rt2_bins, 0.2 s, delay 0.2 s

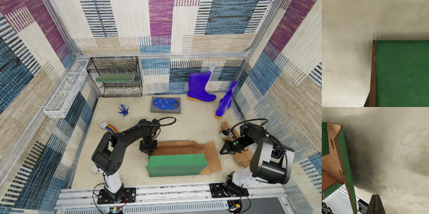R 186 -311 64, -5 52 -85, 1 -85 -53, 0. L 210 128 43, -24 -3 -97, -1 -100 3, 8. Camera -104 67 878, 63 -2 -77, -4 -100 -1

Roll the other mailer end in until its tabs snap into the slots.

0 125 146 130 133 129 128 186 128 128 128 128 128 128 255
